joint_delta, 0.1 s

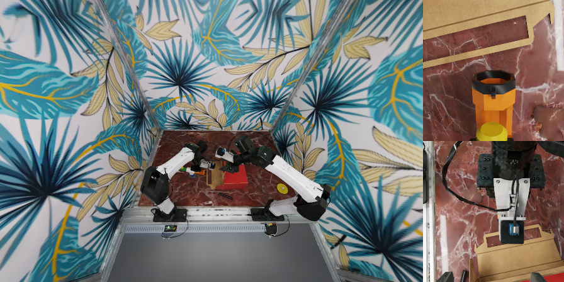R joints 46 79 87 -58 -22 -26, 202 -8 299, 12 69 -71, 98 -17 0, 56. L joints -31 94 77 -69 7 69, 254 128 131, -1 -12 -99, -98 19 -1, 20. Camera -105 62 890, 63 -2 -78, -1 -100 2

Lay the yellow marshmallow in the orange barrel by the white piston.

R500500500500500500499 L500508487515501500494
